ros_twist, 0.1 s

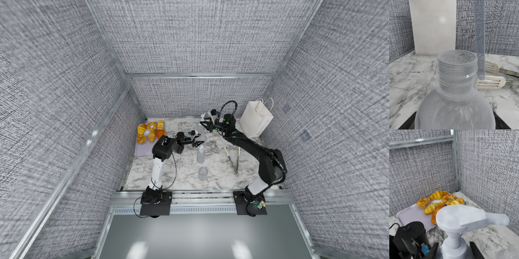R 416 -4 318, 49 86 -11, 86 -50 -8, 29. L 408 -9 114, 18 -98 -1, -98 -18 1, 64. Camera -120 56 905, 62 -1 -79, -1 -100 0

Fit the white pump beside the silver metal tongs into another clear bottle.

right_twist: {linear: {x: 0.000, y: 0.000, z: 0.000}, angular: {x: 0.00, y: 0.00, z: 0.00}}
right_gripper: {position: 0.025}
left_twist: {linear: {x: 0.000, y: 0.000, z: 0.000}, angular: {x: 0.00, y: 0.00, z: 0.00}}
left_gripper: {position: 0.059}
